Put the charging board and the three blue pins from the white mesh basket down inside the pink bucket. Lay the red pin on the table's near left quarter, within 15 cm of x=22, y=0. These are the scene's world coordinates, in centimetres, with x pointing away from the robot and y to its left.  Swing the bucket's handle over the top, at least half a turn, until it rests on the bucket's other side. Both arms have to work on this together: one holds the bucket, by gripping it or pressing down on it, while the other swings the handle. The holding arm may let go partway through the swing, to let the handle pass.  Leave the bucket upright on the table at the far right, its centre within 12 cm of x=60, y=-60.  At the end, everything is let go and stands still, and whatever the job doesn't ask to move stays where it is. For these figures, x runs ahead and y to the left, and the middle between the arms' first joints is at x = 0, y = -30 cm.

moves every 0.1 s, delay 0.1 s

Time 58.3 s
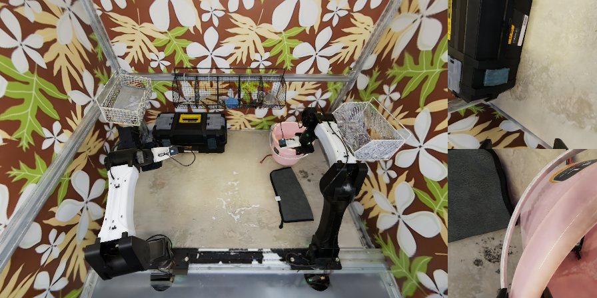C551 R594678395501599517500483599029 L436651371513576564520561423045

hold
R499500496
R499501496
R500497495499500500500
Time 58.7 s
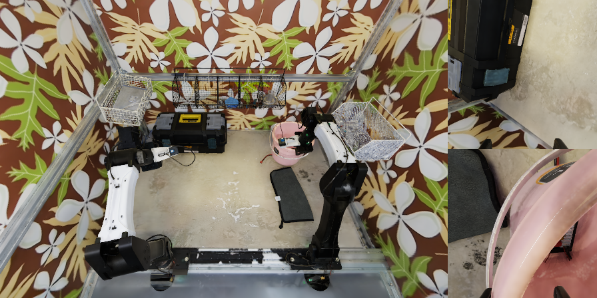C551 R594678397501598519500481598040 L436651371513576564520561423045

R500492495
R501482494501500500500
R501472493503500500500
R503465493506503500500
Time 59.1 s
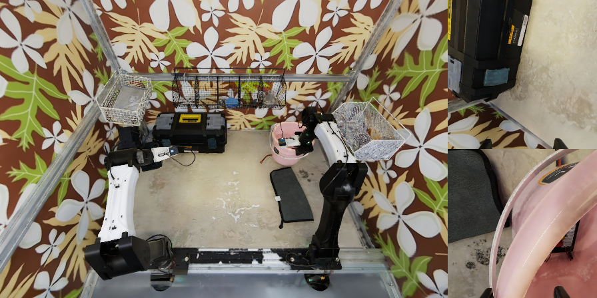C551 R594677396500598519500481598040 L436651371513576564520561423045

R505461492507505501500
R509457493509510503500
R512452494511514504500
R516453495512519506500
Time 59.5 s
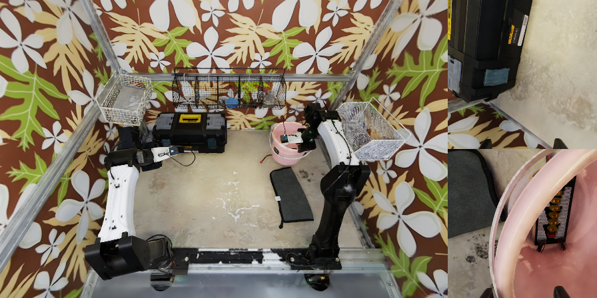C551 R595670396500597523504477597040 L436651371513576564520561423045

R518456496512522507500
R519459498512524509500
R519460499512525509500
R518460500513525510500
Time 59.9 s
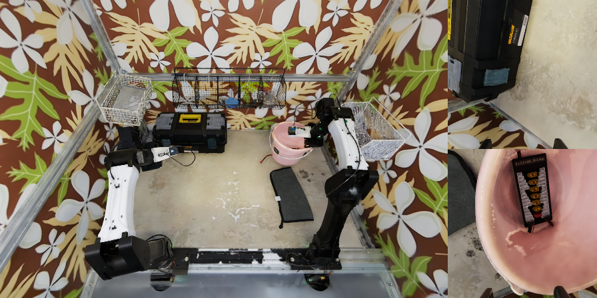C551 R602662396500595531525470592040 L436651371513576564520561423045

R518460500514526510500
R518460501515526511481
R519458503516526511481
R519459505517525511489
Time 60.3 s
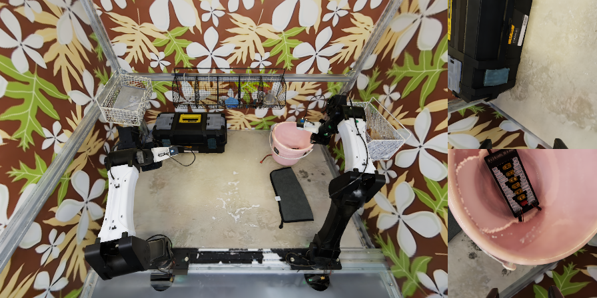C551 R608656397500593538548467581027 L436651371513576564520561423045

R519459506517525511500
R518460505518525511500
R519460506518525512500
R519460506519524512500
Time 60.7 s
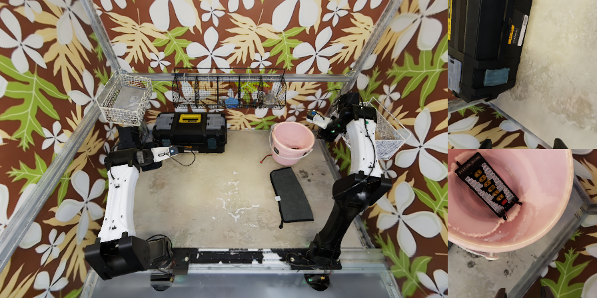C551 R614650398502588547569465563021 L436651371513576564520561423045

R520464506518524512500
R520467506518524513500
R520469506518524513500
R520469506519523513500
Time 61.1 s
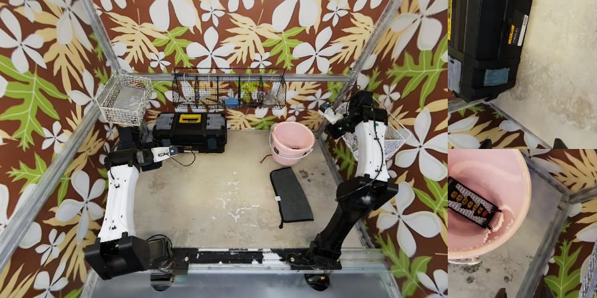C551 R621645399504583556585468542021 L436651371513576564520561423045

R521468507519523513500
R521467508520522513500
R522467508521522514500
R522469507521522514500
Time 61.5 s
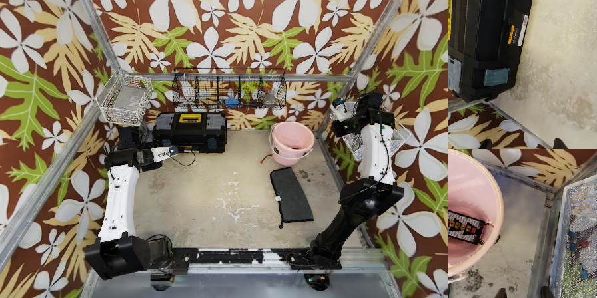C551 R628642401507577563595476519021 L436651371513576564520561423045

R521469507521521513500
R515469507519516509500
R513469506518514507500
R511470505517512506500
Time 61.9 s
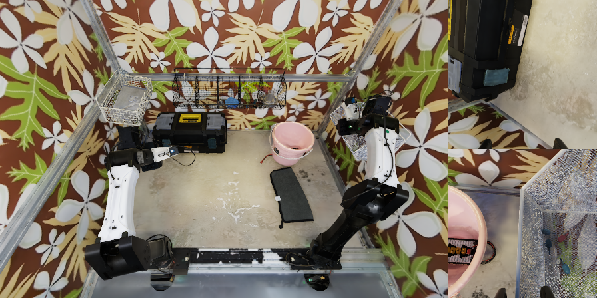C551 R634641402510571569599487499021 L436651371513576564520561423045

R512471504516511506500
R512471503515511505500
R509471502513509503500
R508472501513508503500
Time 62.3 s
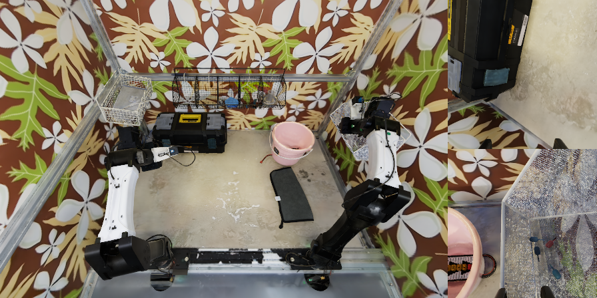C551 R637640403513567573599494488021 L436651371513576564520561423045

R509472501513509503500
R509473500513508502500
R506474500511506501500
R504474499510504499500
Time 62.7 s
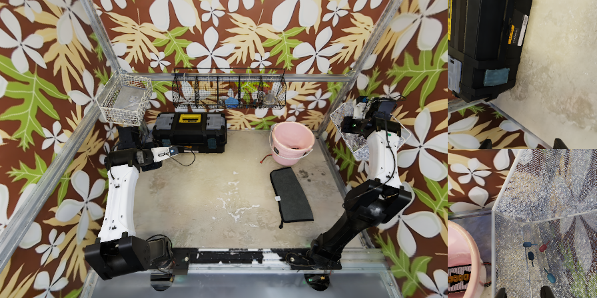C551 R639640404514565575598499482021 L436651371513576564520561423045

R503474499509503498500
R502474498509503498500
R502475498509503498500
R502478498507502498500
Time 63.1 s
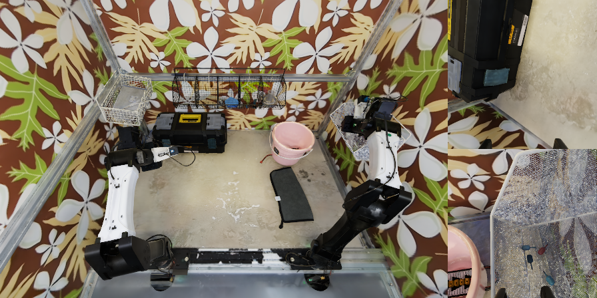C551 R639638404515562577598500480021 L436651371513576564520561423045

R502485499505502498500
R503495500
R502501501
R502503500
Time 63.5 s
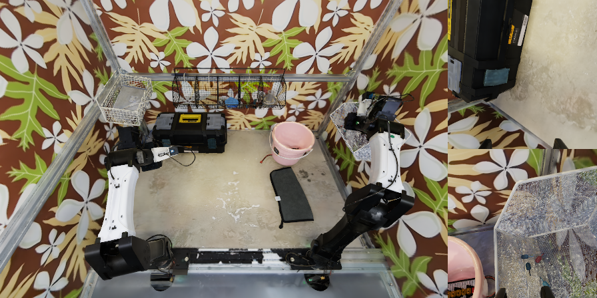C551 R639632404517557580598500479021 L436651371513576564520561423045

R501504500
R501504500
R500504500
R500504500
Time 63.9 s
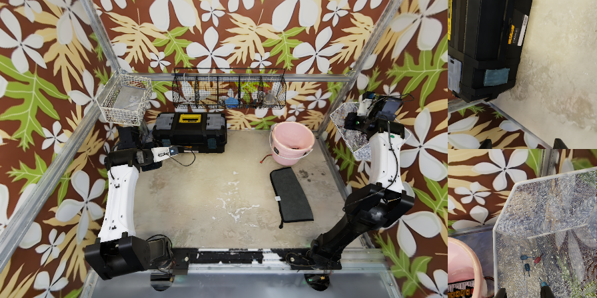C551 R639632404517557580598500479021 L436651371513576564520561423045

R500503500
hold
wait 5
R501504500498498500490
R503507500497496500490
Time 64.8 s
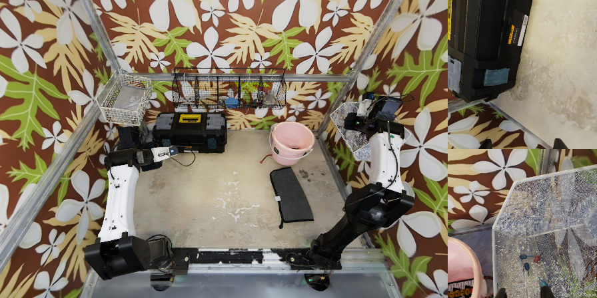C551 R640633404518557580598500479019 L436651371513576564520561423045

R510515500494492500494
R513520501492489499500
R510518502492489499500
R504518502492488500500
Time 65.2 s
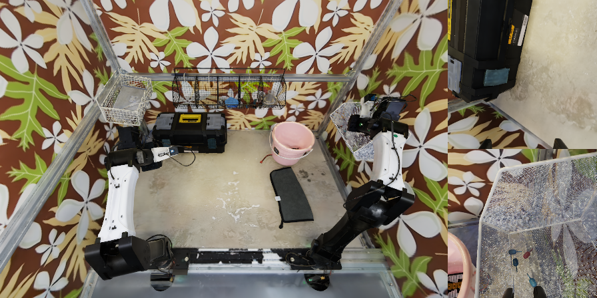C551 R644637403515561577598498482012 L436651371513576564520561423045

R500514501493488500500
R501513500494488500500
R502513500495489500500
R501513500495491500500
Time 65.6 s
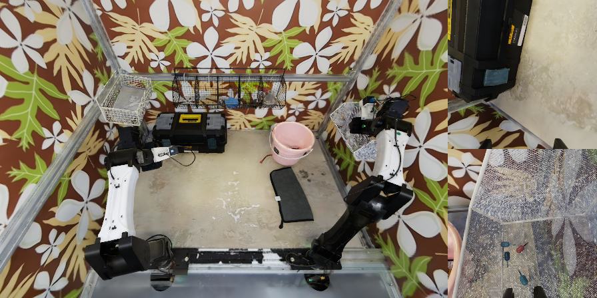C551 R647641403510566574599496490012 L436651371513576564520561423045

R500511501496491501500
R500510501496492501500
R501509501496492501500
R501509500497493501500
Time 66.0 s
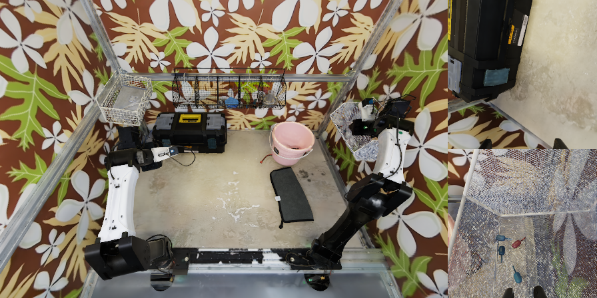C551 R648643403506569572600495496012 L436651371513576564520561423045

R498508500498494501500
R496506500498495501500
R496504501499496502500
R496504501499496502500
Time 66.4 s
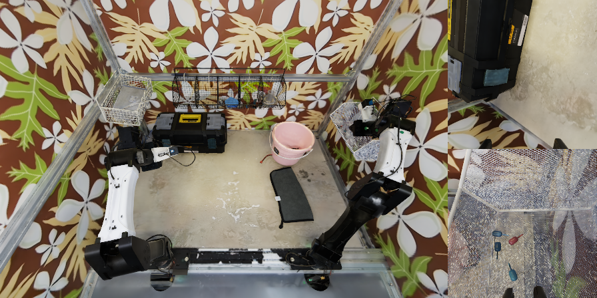C551 R649645403505571571600495499012 L436651371513576564520561423045

R497503502500497502500
R497503502500497502500
R498502502
R499502501
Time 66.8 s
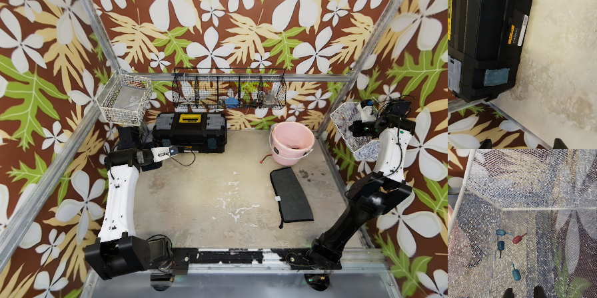C551 R648645403502571570600496501012 L436651371513576564520561423045

hold
hold
hold
hold
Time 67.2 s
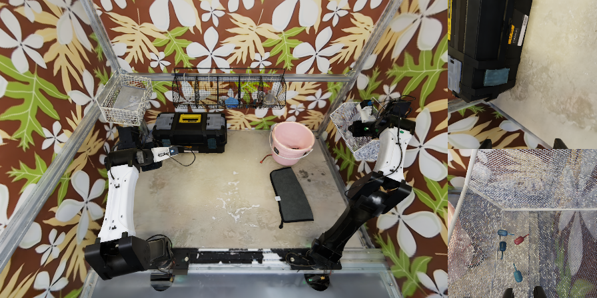C551 R648646403501571570600497502012 L436651371513576564520561423045

R499501502500498500500
R499503504499497500500
R498507508499492500500
R497511511498489500500
R496511508498490500500
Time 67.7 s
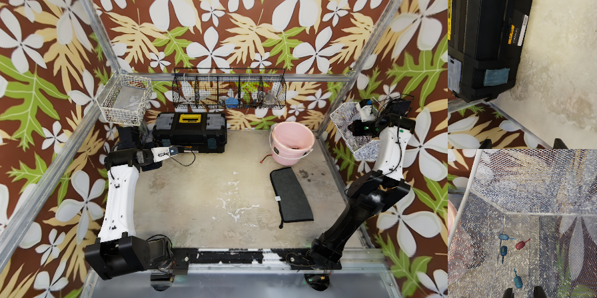C551 R648646405498571571600496506012 L436651371513576564520561423045

R495512505498491500500
R495510502498492500500
R496507503499493500500
R498508503500495500500
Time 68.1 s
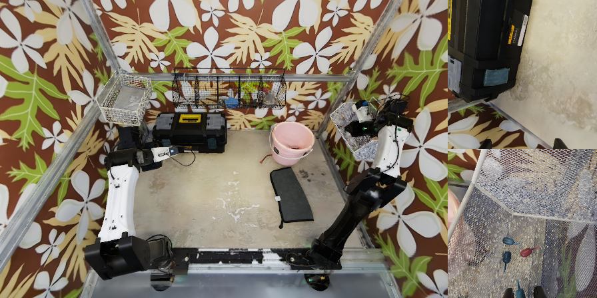C551 R647649407492572569599496515012 L436651371513576564520561423045

R498511500499497501500
R498511499
R499509500
R499504501
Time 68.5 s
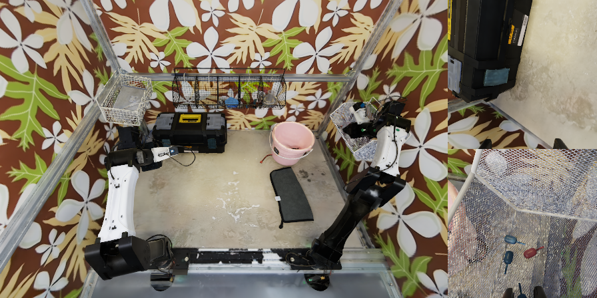C551 R647652408489573568598498518012 L436651371513576564520561423045

R499503499
R499503497
R498503496
R498503495
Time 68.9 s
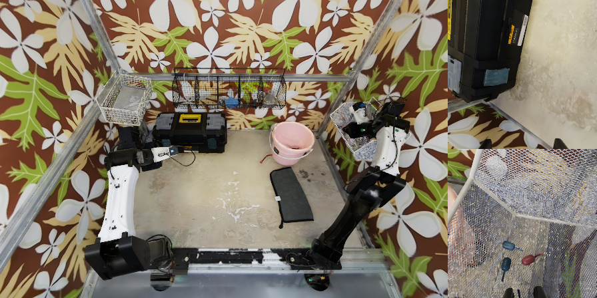C551 R647653409489571569598497519012 L436651371513576564520561423045

R498503495
R498503495
R498503495
R499503495
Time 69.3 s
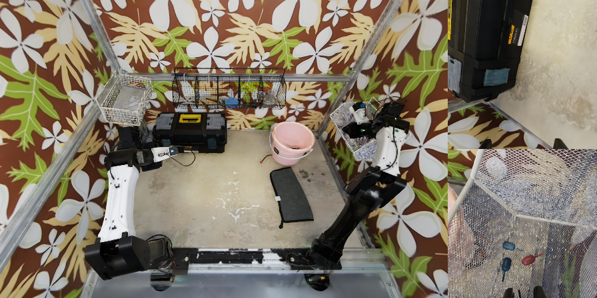C551 R647653409489571570598496519011 L436651371513576564520561423045

R499503496
R499503497
R499503497
R500502498
R500502498
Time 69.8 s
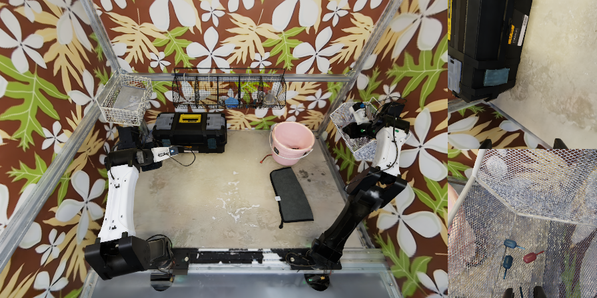C551 R647653408489571569598496519011 L436651371513576564520561423045

R500502499
hold
R499502499
R499502499
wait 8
R500501500500499500489
R500501500500499500489
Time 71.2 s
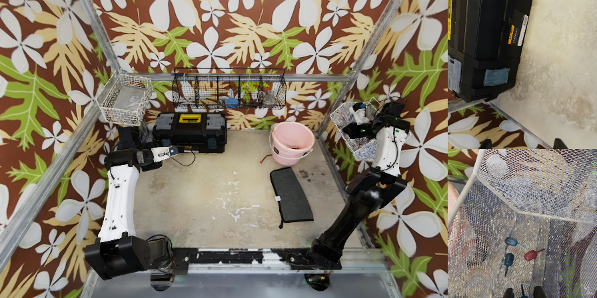C551 R647653408489572569598497519009 L436651371513576564520561423045

R501501501
R501501501500500500496
R501501501
R501501501
R501501501
R501501501
R501501501
R501501501
R501501501
R501501501
R501501501
hold
R501501501
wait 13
R501499501
R501496501501500500496
R500489500
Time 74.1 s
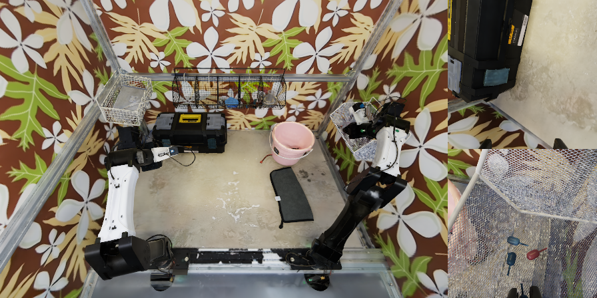C551 R646653408489572568598497519006 L436651371513576564520561423045

R500481500503500500496
R499470498506502500496
R498459497510503499496
R494448497513505499496
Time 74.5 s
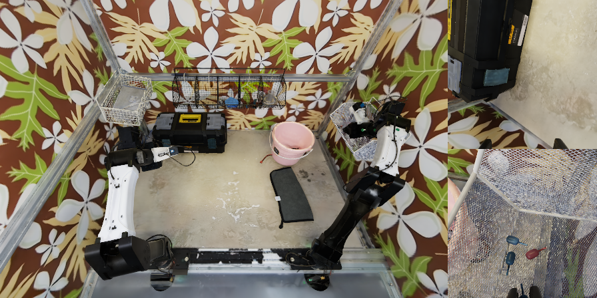C551 R647653407488573567598499519006 L436651371513576564520561423045

R490437496516507499496
R479435498516507498496
R469437502516506497496
R461447509514505497496
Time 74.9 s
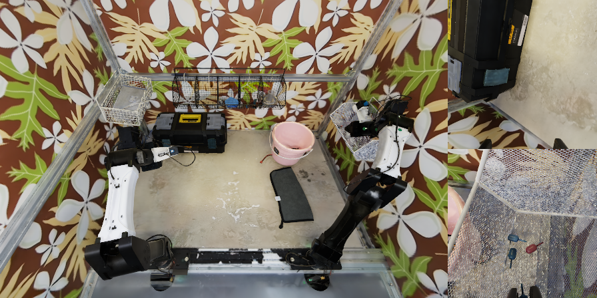C551 R645648406491572569599501512006 L436651371513576564520561423045

R455459515512504498496
R457466516511504498496
R459468515510505498496
R450471514509503501496
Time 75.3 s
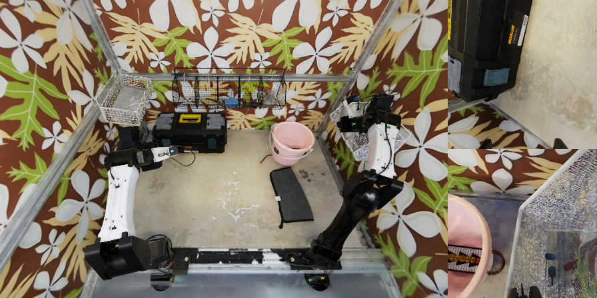C551 R636644409498571570600497506006 L436651371513576564520561423045

R439475515508501503496
R429480515506498506496
R439480513506500504496
R456475511507505503496
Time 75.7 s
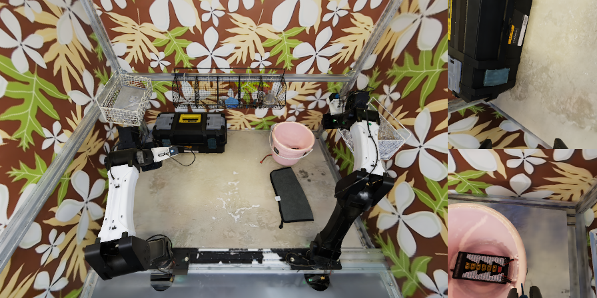C551 R617645414496573569600498508006 L436651371513576564520561423045

R465475512508507502496
R466478514507507502496
R465481516507506502496
R468487515506505502496
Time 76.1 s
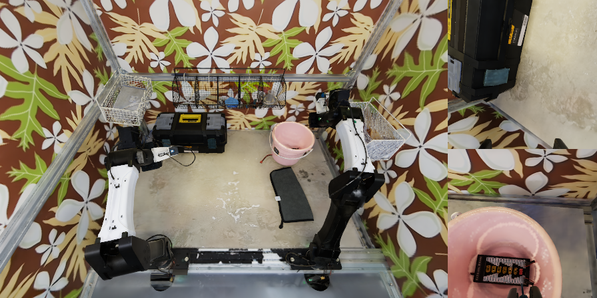C551 R605647417499575566600498504006 L436651371513576564520561423045

R474492513505505502496
R481497512504505502496
R486501512503504502496
R490507511503503502496
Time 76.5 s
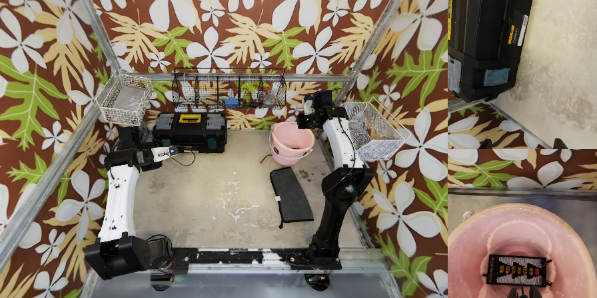C551 R597654419500579562600498501006 L436651371513576564520561423045

R492512511502502502496
R493516511501502502496
R493519514501501502496
R492521515501501502496
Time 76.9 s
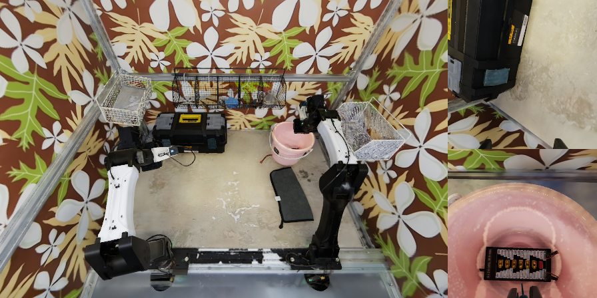C551 R597665419502584554600498499006 L436651371513576564520561423045

R492522514501500502496
R492520515502500502496
R492519515502500502496
R492517516503500502496
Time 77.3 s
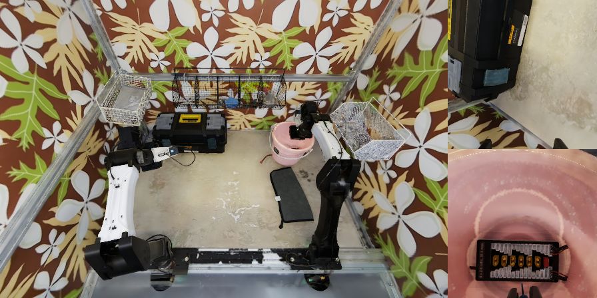C551 R596679420502590544600499499006 L436651371513576564520561423045

R492516515503500502496
R492513514504500502496
R492511514505500502496
R492507513506500502496
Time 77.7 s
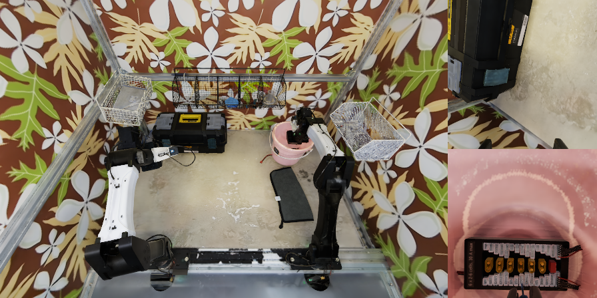C551 R596690420501593538600499499006 L436651371513576564520561423045

R492505513507500502496
R492504513508501502496
R492502514508501502496
R492496515509500502496
